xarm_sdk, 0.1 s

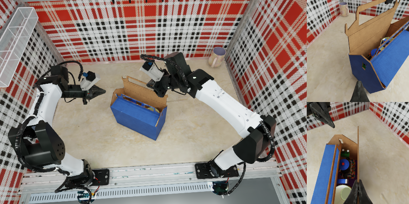R 323 -3 295, 38 68 -63, 87 -49 0, 2. L 338 211 242, 26 -84 -47, -96 -29 0, 0. Camera -111 3 874, 51 -3 -86, -6 -100 0
right.set_servo_cartesian([323.2, -3.3, 295.4, 179.6, -51.3, 61.0])
right.set_gripper_position(21)
left.set_servo_cartesian([338.1, 210.6, 241.9, 179.7, -61.9, -72.6])
left.set_gripper_position(0)

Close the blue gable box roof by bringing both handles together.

right.set_servo_cartesian([319.4, -1.3, 295.3, 179.8, -52.0, 61.6])
right.set_gripper_position(0)
left.set_servo_cartesian([338.0, 210.6, 241.7, 179.6, -61.9, -72.6])
